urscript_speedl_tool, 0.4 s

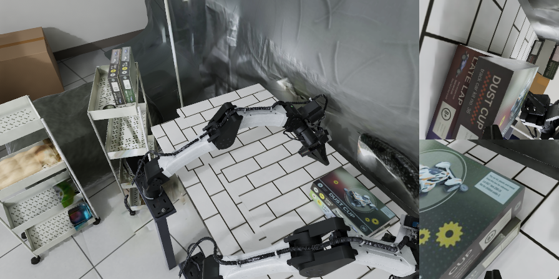R 534 857 411, 21 52 83, 95 11 -31, 0. L 417 837 685, 60 54 -59, 53 -82 -21, 0. Camera 930, 0 72 69, 100 0 0

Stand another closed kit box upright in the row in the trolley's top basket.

speedl(in_tool([-0.001, 0.001, 0.001, 0.00, 0.00, 0.00]), a=5) # right
rq_move(255) # right
speedl(in_tool([-0.001, -0.002, 0.000, 0.00, 0.00, 0.00]), a=5) # left
rq_move(255) # left
